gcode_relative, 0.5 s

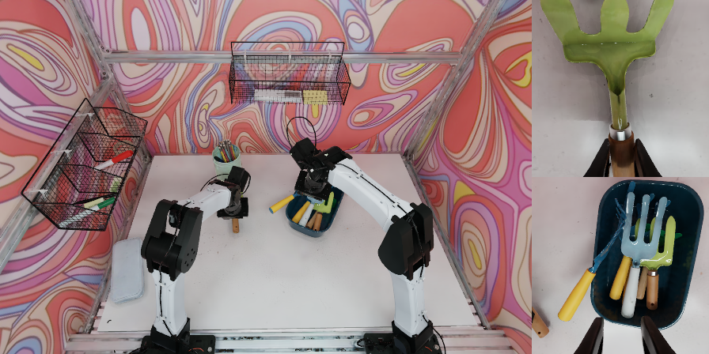R 413 -79 172, 35 -1 -94, -34 -93 -11, 34. L 417 175 41, 32 2 -95, 2 -100 -1, 22. Camera -123 67 899, 64 -1 -77, -1 -100 0

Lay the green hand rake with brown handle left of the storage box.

T1 G91 G1 X-0.3 Y-0.4 Z0.0 A-0.1 B0.1 C0.0 S33.4
T2 G91 G1 X-0.3 Y0.3 Z-0.4 A0.0 B0.0 C0.2 S0.0
